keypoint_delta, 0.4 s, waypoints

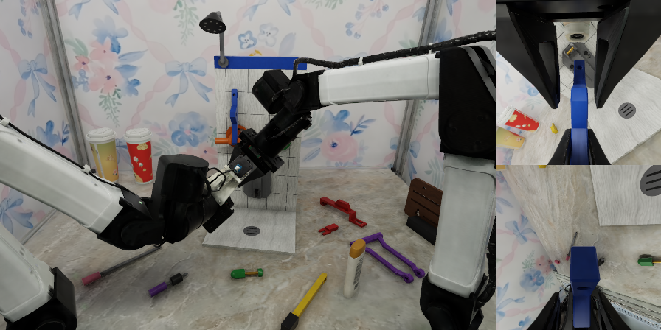R -23 282 594, -65 75 8, 69 63 -35, 37. L -55 306 571, 30 20 93, 68 64 -35, 14. Camera 484, 0 40 92, 100 -1 0

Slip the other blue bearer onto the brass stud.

R501500499522520490475477514 L499501500490491506509509496
